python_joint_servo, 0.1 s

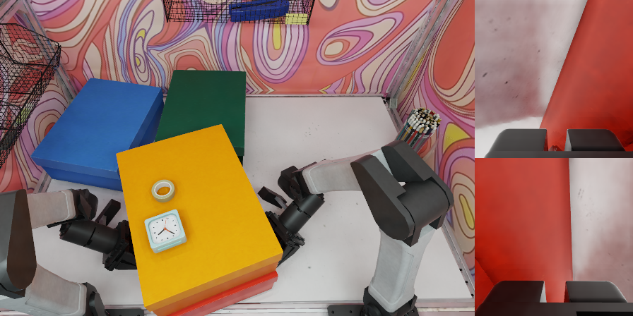R joints 28 110 53 -49 -53 -1, 117 -90 46, -51 63 -58, 11 -62 -78, 0. L joints 12 88 31 -51 43 -9, 117 206 49, -8 -72 -69, 50 -63 59, 0. Camera -110 3 768, 60 -1 -80, -2 -100 1
right.servo_j([0.491, 1.913, 0.923, -0.850, -0.928, -0.016])
right.gripper.move(0.000)
left.servo_j([0.213, 1.528, 0.544, -0.898, 0.753, -0.163])
left.gripper.move(0.000)

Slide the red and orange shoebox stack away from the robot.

right.servo_j([0.497, 1.871, 0.918, -0.846, -0.972, 0.025])
left.servo_j([0.186, 1.508, 0.527, -0.882, 0.849, -0.227])
